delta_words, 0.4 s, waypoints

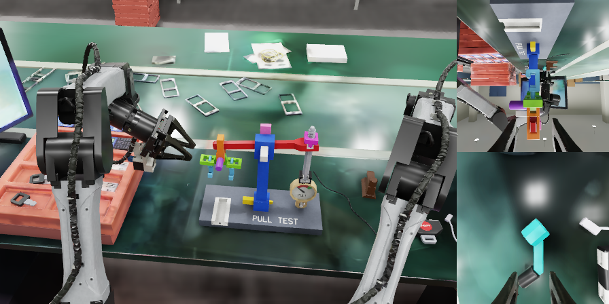R 473 676 686, 35 93 5, -13 10 -99, 34. L -87 552 662, 85 51 -10, 12 0 99, 38. Camera 730, 0 64 76, 100 0 0

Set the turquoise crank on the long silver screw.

R right 6 down 26 near 4 tipnear 1 L right 0 tipaway 0 open 1
